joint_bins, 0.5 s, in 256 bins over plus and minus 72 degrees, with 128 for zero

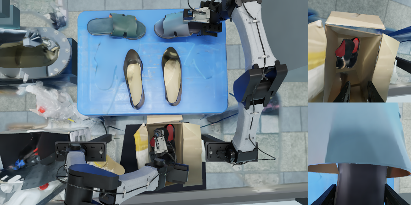R joints 9 142 134 -73 -21 -82, 500 -171 79, 9 37 -92, 99 2 10, 72. L joints -97 115 59 -26 -17 -108, 6 -42 -46, 28 -16 -95, 18 -96 21, 29. Camera 157 -5 858, 5 1 -100, 0 -100 -1

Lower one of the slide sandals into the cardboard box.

129 84 79 117 128 85 85 153 76 112 95 138 154 98
